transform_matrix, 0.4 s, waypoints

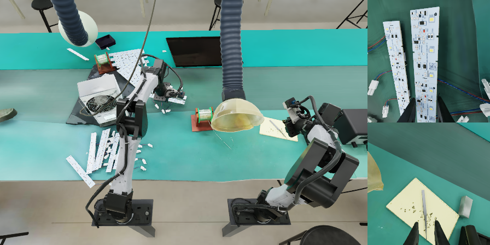R 347 -412 124, 74 9 -66, 35 -90 26, 17. L 555 120 35, 26 -20 -95, -93 23 -30, 24. Camera -146 25 842, 56 1 -83, 0 -100 -1
right matrix: 0.572 0.350 0.742 0.347 0.428 -0.899 0.094 -0.412 0.700 0.264 -0.664 0.124; gripper: 0.017
left matrix: -0.280 -0.925 0.256 0.555 -0.952 0.233 -0.199 0.120 0.125 -0.300 -0.946 0.035; gripper: 0.024

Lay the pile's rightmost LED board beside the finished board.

right matrix: 0.565 0.357 0.744 0.347 0.434 -0.895 0.100 -0.412 0.702 0.267 -0.661 0.124; gripper: 0.019
left matrix: -0.288 -0.920 0.265 0.561 -0.946 0.231 -0.226 0.118 0.147 -0.316 -0.937 0.033; gripper: 0.018
